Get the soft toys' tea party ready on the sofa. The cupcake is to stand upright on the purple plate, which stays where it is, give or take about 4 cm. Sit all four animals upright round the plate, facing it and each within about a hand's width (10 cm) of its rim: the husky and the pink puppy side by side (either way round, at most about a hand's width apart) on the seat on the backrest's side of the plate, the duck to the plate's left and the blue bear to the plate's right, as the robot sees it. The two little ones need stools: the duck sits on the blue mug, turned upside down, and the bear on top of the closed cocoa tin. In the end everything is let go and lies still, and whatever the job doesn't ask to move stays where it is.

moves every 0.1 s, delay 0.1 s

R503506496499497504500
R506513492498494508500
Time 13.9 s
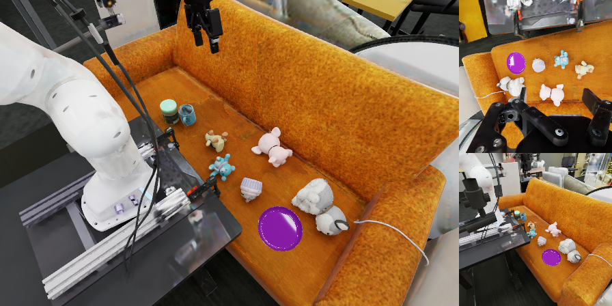C557 R482609403511595472448529580087e406511331

R513528484498489515500
R518540479499486521500
R524554475502484525500
R526564473505483527500
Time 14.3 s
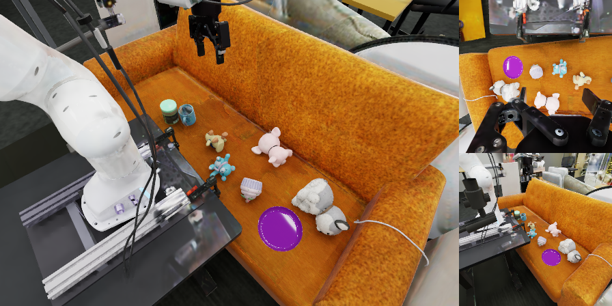C557 R485616398501595470437524574087e411509334

R527570473509484527500
R527573473512484527500
R526573474516486525500
R527574474519487523500
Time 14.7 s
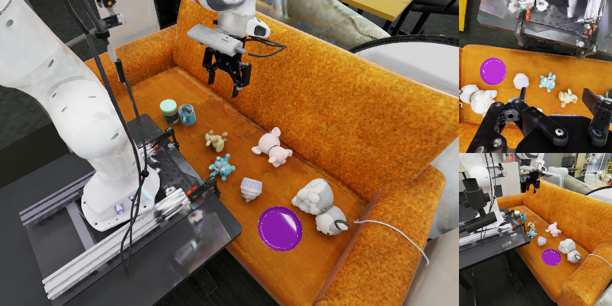C557 R492636389480595476422499563087e427509342

R528574474522488520500
R529574475524489518500
R530575476526490515500
R533575478528492513500
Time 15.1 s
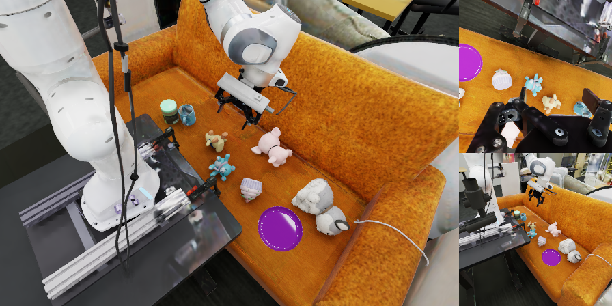C557 R498658379461592493419470550087e447513349

R534577478529493509500
R535578478530495507500
R535580479532497503500
R535580482533498501500
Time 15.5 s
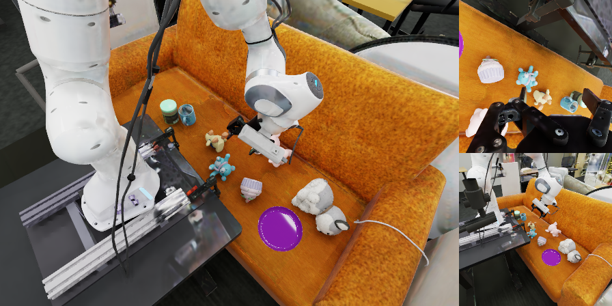C557 R505679371452586516420449533087e470524351

R535581484533500497500
R535582486533502494500
R535582489533505490500
R535582490533507487500
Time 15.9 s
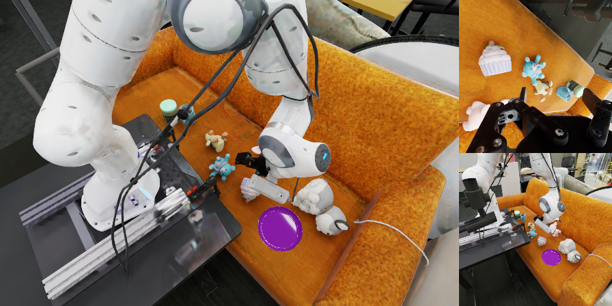C557 R511701363453577542420442516087e491543340

R534582492531509484500
R534582494530511482500
R532578500527512480500
R530574506524514479500
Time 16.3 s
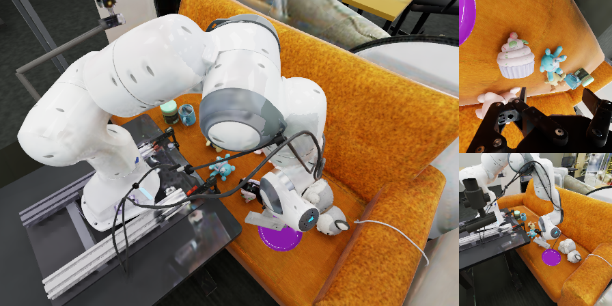C557 R517723359467566567414450507087e501567321

R524559513518512482500
R520545517512510485500
R517527514506506490500
R516514510503503493500
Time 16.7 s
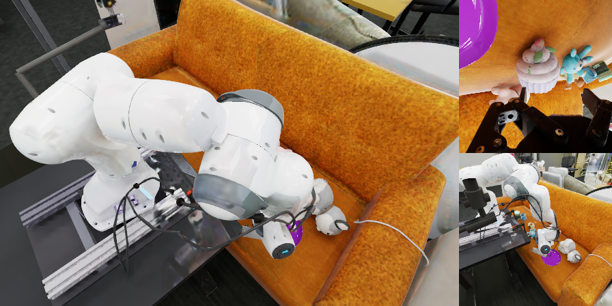C557 R520740361484556581408462509087e501587306

R515505505501501495500
R513501502500501496500
R510501500500501497500
R507501500
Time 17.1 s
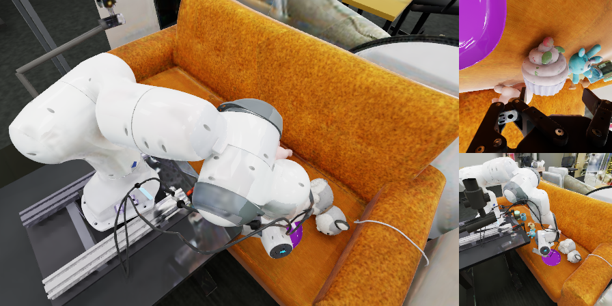C557 R522742363487555582407464509087e501591305

R505502500
R503502500
R501502501
hold
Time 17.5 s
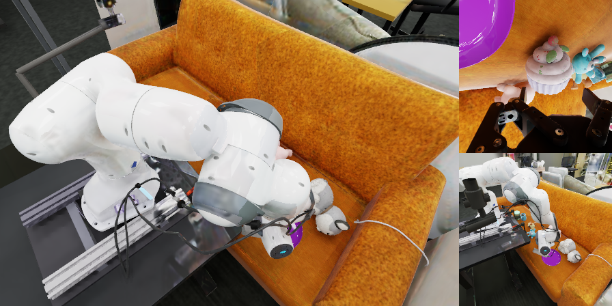C557 R524742363489556582406466510087e501591305

hold
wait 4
R501501504499500501500
R503502508499499503500
R502507515499499504500
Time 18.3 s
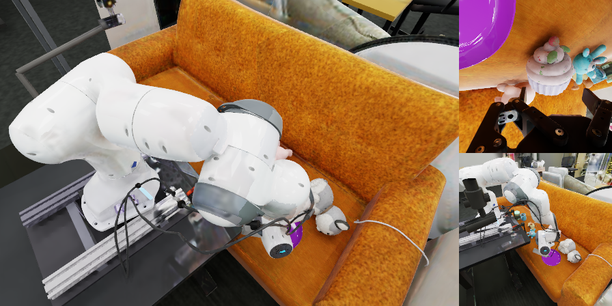C557 R524742364489556582406466510087e501592305

R501512521498498505500
R498517527498499505500
R496521530498499505500
R495523530498500504500
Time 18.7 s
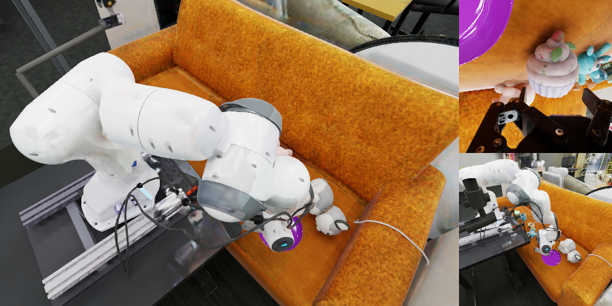C557 R524745370487556582407465509087e502595308

R495523528498500504500
R496520522499501503500
R498516517499501503500
R500512511499501503500
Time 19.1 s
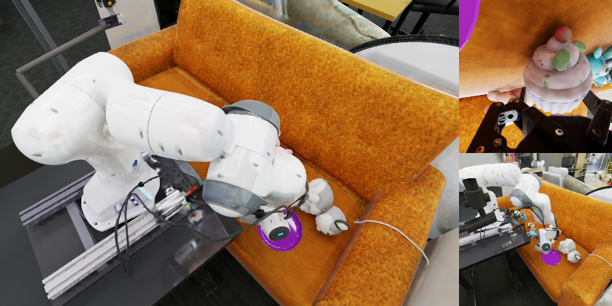C557 R522750378486556582407464508087e503600312

R501509506499501502500
R501506503498501502500
R501504501498501502500
R501503501498501502500
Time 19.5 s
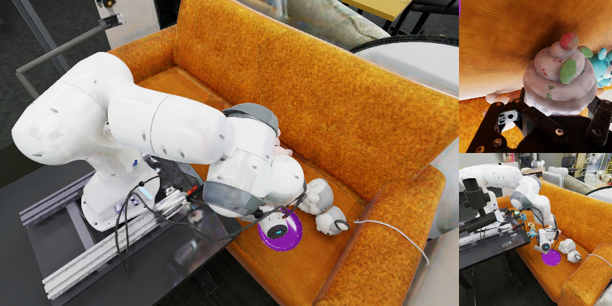C557 R522752380486555582407464508087e503603313

R501502500
hold
hold
R500501501499500502460
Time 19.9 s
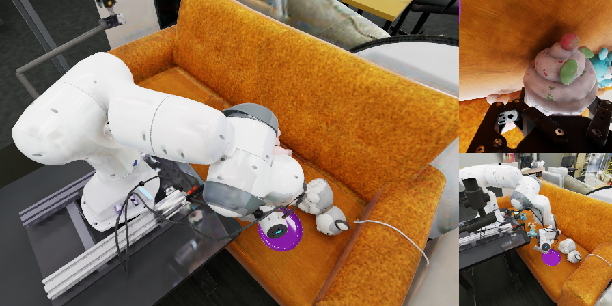C557 R522753380486556582407464509087e503603313

R500501500499500502460
R500501500500499501460
R499501499500499500460
R499501498500499500460
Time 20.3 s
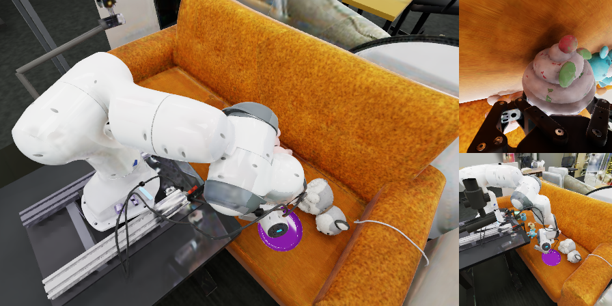C557 R523753381486556582408462510082e503603314

R499501498500499500460
R499501498
R499501498
R499501498
R499501498
R499495498
R499490498
R499476498
R499463498
R497464498
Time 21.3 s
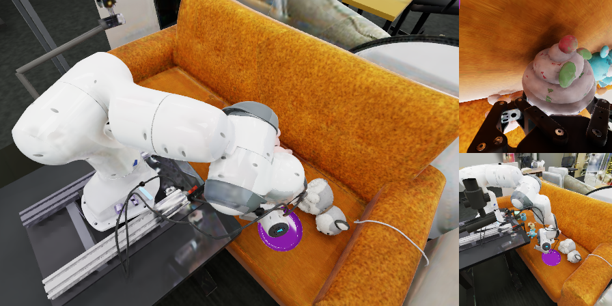C557 R523752381486556581408463510082e503602314

R495469499
R494476500
R493482501
R493485501
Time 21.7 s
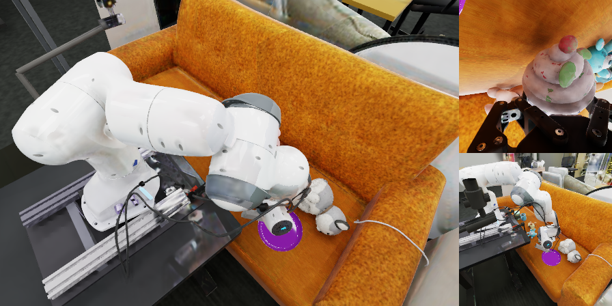C557 R524747380485557581407463509082e503597314

R494486501
R495487500
R497490500
R499493500
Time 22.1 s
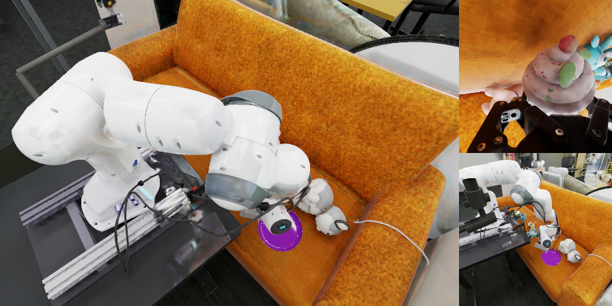C557 R523745380485556581408462509082e503595313

R500497500
hold
R500502501
R501503501
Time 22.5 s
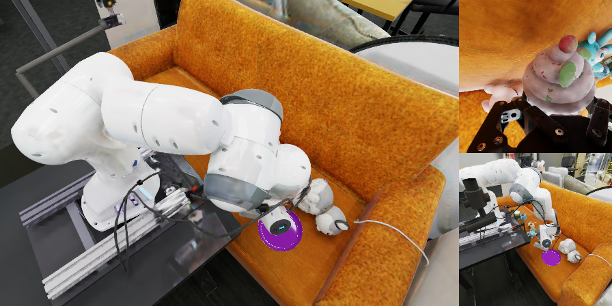C557 R522743380485556581408462509082e503593312

R501503501
R501503501
R501503501
R501503500
R501503500
R501503500
R501503500
R501503500
R501503500
R500503500
R500502501
hold
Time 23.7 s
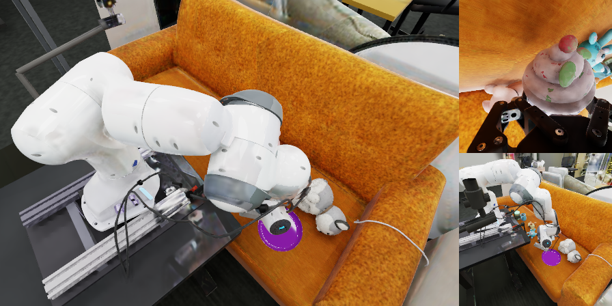C557 R522743380485556582408462510082e503594312

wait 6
R500492498497498502490
R501485496494495504490
R504480488485490509490
R506475479477485514490
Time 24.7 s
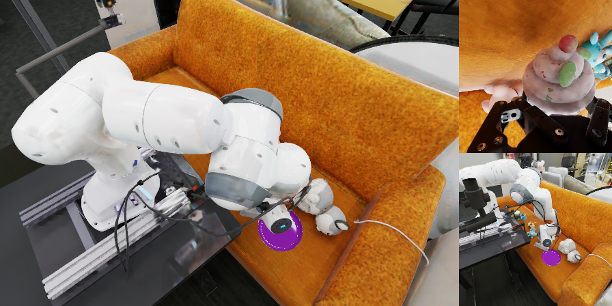C557 R524743380483558580408462508082e504591317

R509475470470482516490
R511475466466481516490
R513480462465482514490
R513485457464483512490
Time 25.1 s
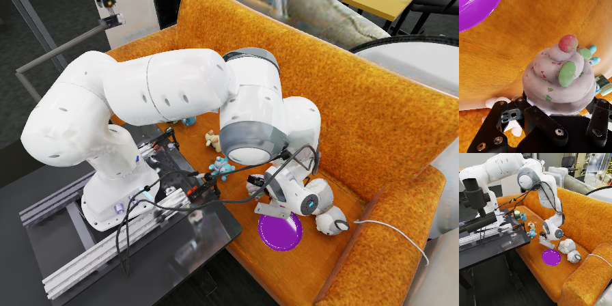C557 R528739373465574558411454505081e506582331

R513492452463484508490
R514497448463485505490
R516500447463486501490
R517502447464486498490
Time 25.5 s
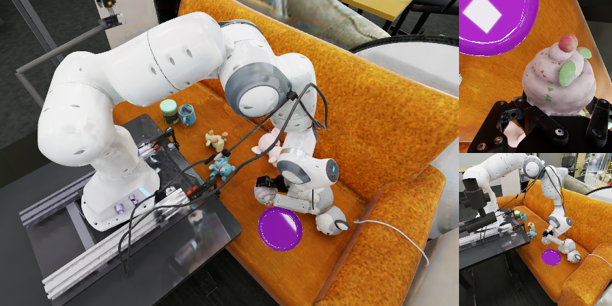C557 R534738360454587517412453506081e504579353

R519506446465486494490
R522511445465486490490
R524517444467485485490
R524520445469484482490
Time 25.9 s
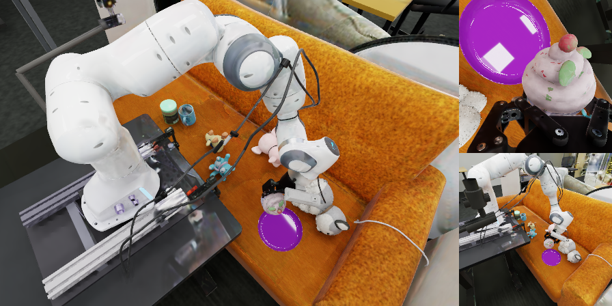C557 R539738348460590485408460505081e500581366

R523524446472483479490
R521525447475482477490
R518530453479482477490
R514533459482483478490
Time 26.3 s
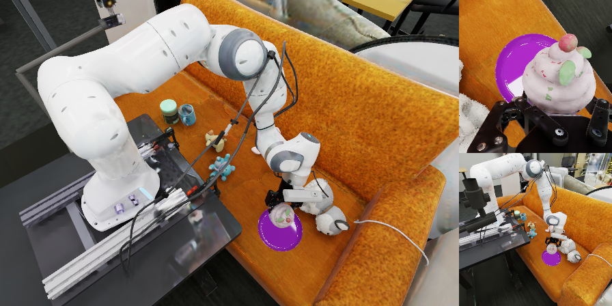C557 R547746336485589457402480494081e494592379

R509532471488489484490
R506529479492494490490
R506518486496498495490
R508508489498501497490
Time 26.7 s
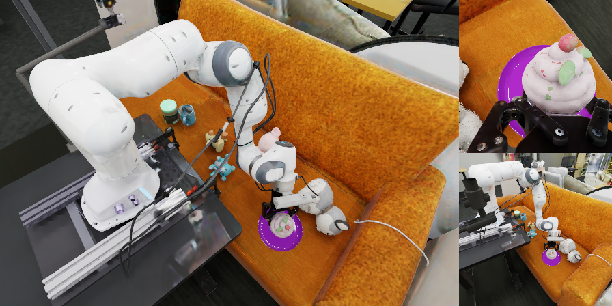C557 R547755330503584446402493482081e488605386

R509502491499502497490
R506499491499502498490
R503500491499503498490
R501501491499503498490
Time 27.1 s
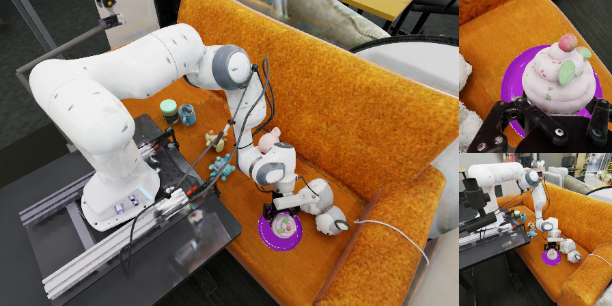C557 R550756329505584446402494481081e487608386

R500501491499503499490
R500502494
R501501497
hold
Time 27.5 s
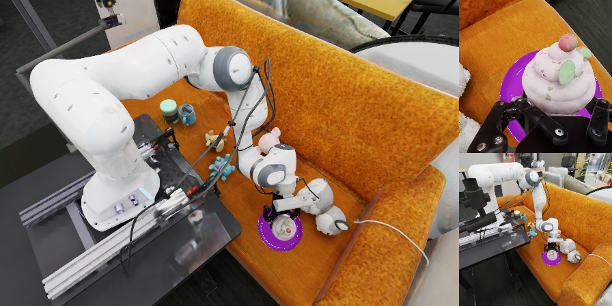C557 R550756327505583445401495484081e488608385

hold
hold
hold
R498500500
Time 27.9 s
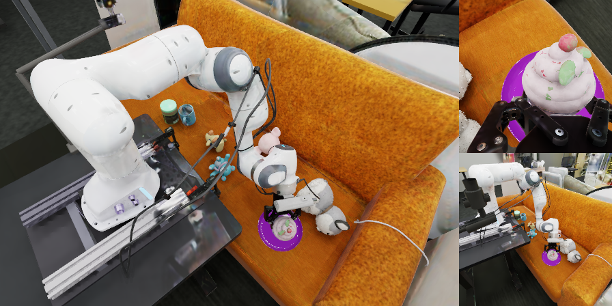C557 R550756327505583445401496484081e488608385

R498500500
R498500500
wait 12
R499502501
R498505502501501499490
R498506502
R498508502
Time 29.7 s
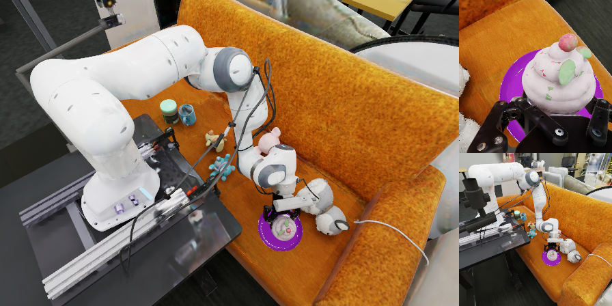C557 R549757327505583445401495484081e488608385

R499510501
R500510501500501498490
R501511500
R502511500e503508493
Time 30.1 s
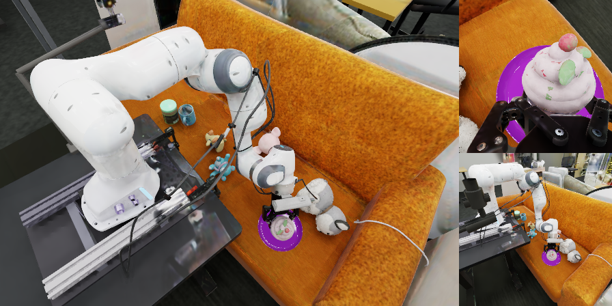C557 R548759328505583445401495485081e488610385

R502510500e504506492
R502510499
R502511499
R502510498
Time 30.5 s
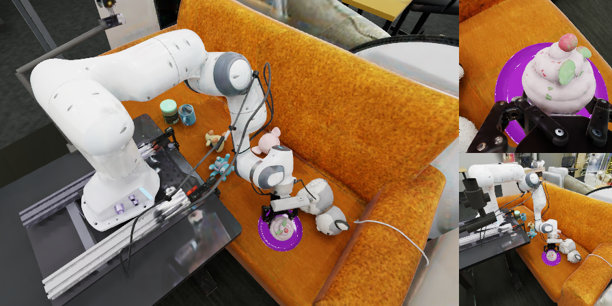C557 R548761328506583444401496484081e488611384

R502512499
R501513499
R500500500500500500490
hold
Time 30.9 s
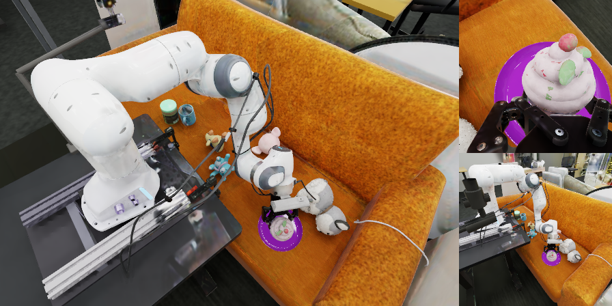C557 R549761328505583444401496485081e488612384

hold
hold
R500500500500500500514
R500500500500500500506
R500500500500500500506
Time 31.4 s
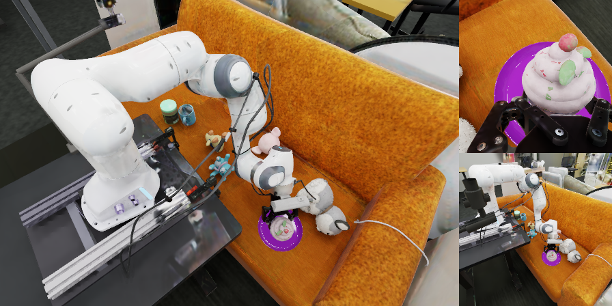C557 R549761328505582444401496484085e488612384

hold
hold
hold
hold
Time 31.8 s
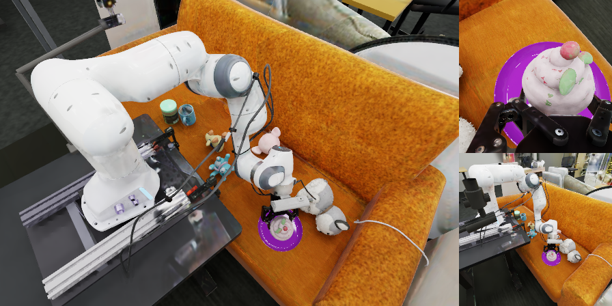C557 R549761328505582444401496484087e488612384

hold
hold
hold
hold
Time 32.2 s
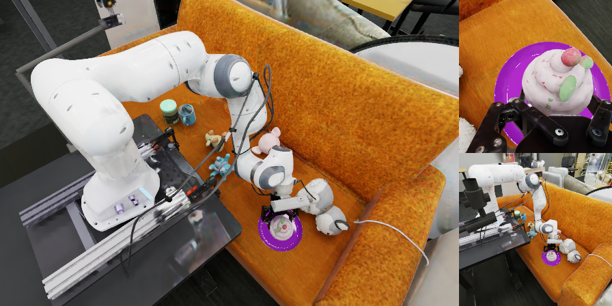C557 R549761328505582444401496484087e488612384

R499499506
R499498513
R498490518
R497481522
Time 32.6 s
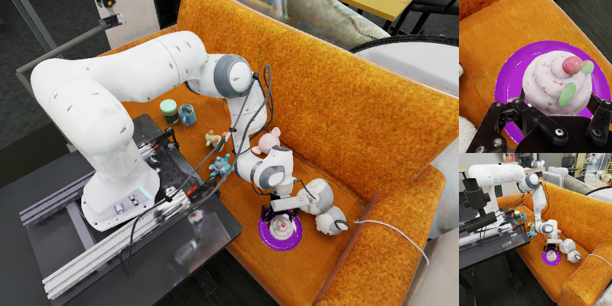C557 R549762329506583444401496484087e488611384

R495462530
R491446537500500502500e493442524
R477442552502494506500e489430526
R464444563504488510500
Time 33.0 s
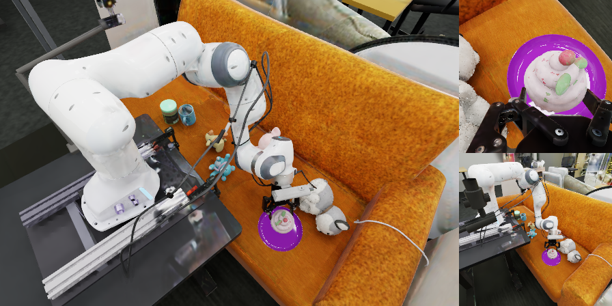C557 R550752340508583445402496481087e485602389

R449453572506485513500
R440460575507483515500
R436466575507481516460
R437470573506481516460
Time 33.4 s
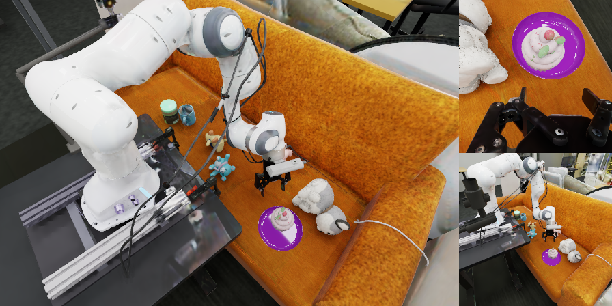C557 R540743361507587451406489468086e481587395

R439472571506481515460
R441474571506481515460
R442476570507480515468e486459501
R442477569507480515478e489463498
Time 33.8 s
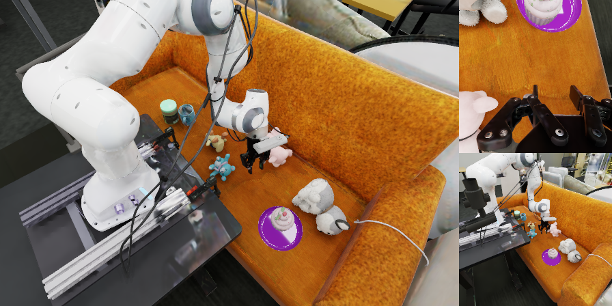C557 R524738386504591459415481451049e475575399

R443478568507480515488
R444480568507480515500
R444482568507480515500
R445484568508479516500
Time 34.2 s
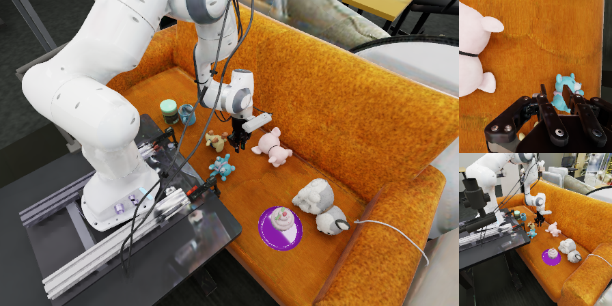C557 R507733410499594467429476434032e471567400

R446487569508479516500
R448489570508478516500
R449492570509478515500
R449494570509478515500e508511499
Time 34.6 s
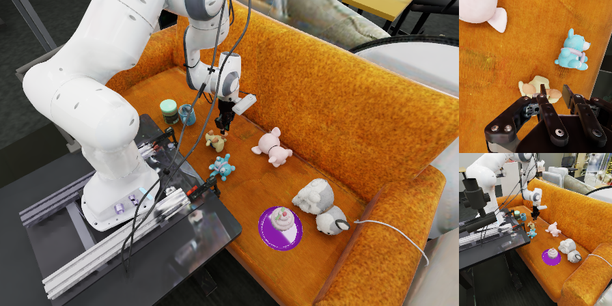C557 R489728435490597476449474418032e469564400

R448496570509477516500e509517500
R447500571510477517500
R447505571511477517500
R446510571511476517500
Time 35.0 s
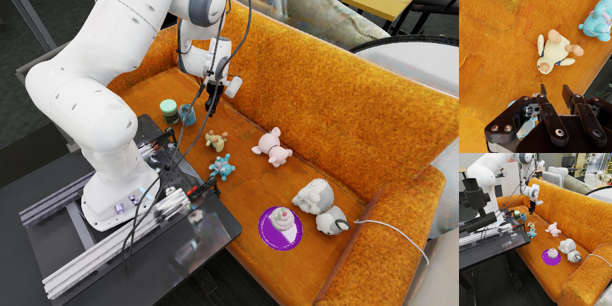C557 R475724455483597482468477408032e470566400

R445514570512475518500
R444517570512475519500
R447522563513475519500
R450526557513475519500
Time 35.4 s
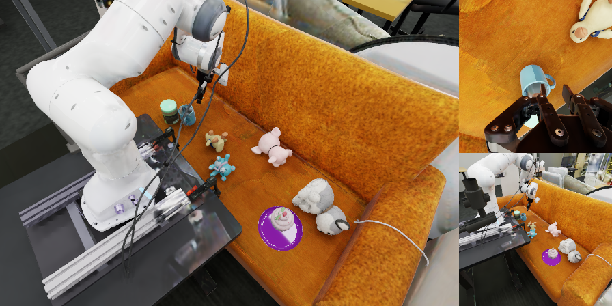C557 R460723475472595488493486401032e470575403

R460531539511480516500
R469534525509484514500
R480529512506489510500
R486522506504493507500
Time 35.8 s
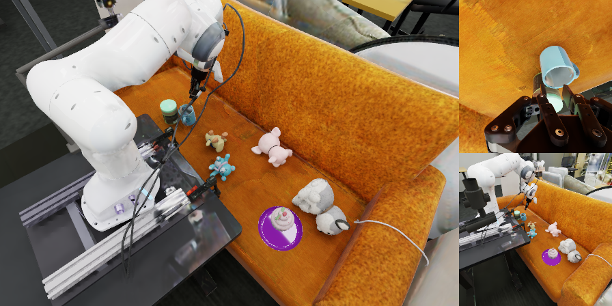C557 R450728487462592491512496401032e470588404

R490514503502495505500
R490509502502496504500
R489506501501496503500
R488506500501496503500
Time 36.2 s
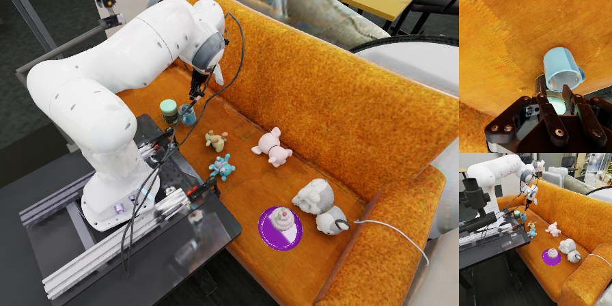C557 R450731488459591493514498401032e470593404

R490506499500497503500
R493506499
R497504500
R498502501
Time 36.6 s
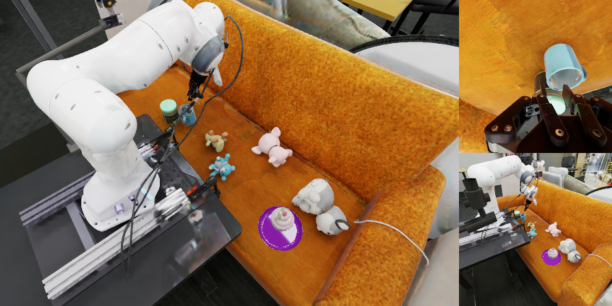C557 R447732488457590492518499402032e470595404

hold
R499498501
R499498501
hold
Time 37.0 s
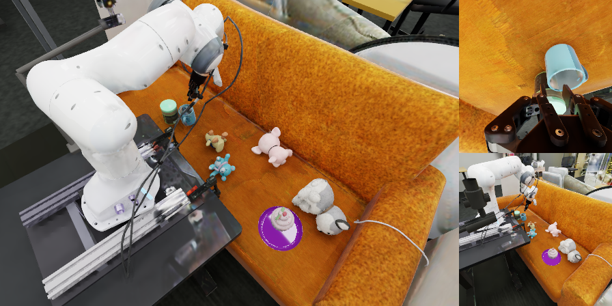C557 R447733488457590492518499402032e469596405

hold
hold
R501499498
R501499498
